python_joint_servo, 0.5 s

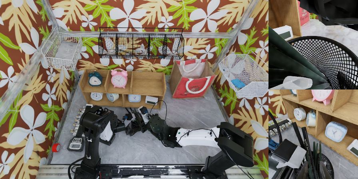R joints 61 93 43 28 22 7, 274 60 144, 74 58 -35, 62 -78 2, 20. L joints -20 117 20 81 48 12, 282 66 47, 34 -92 -19, -94 -35 1, 83. Camera -124 97 872, 64 -1 -77, 0 -100 1
right.servo_j([1.061, 1.616, 0.755, 0.487, 0.382, 0.117])
right.gripper.move(0.020)
left.servo_j([-0.358, 2.049, 0.347, 1.414, 0.833, 0.213])
left.gripper.move(0.083)

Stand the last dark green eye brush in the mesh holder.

right.servo_j([1.204, 1.405, 0.825, 0.049, 0.680, 0.344])
left.gripper.move(0.078)
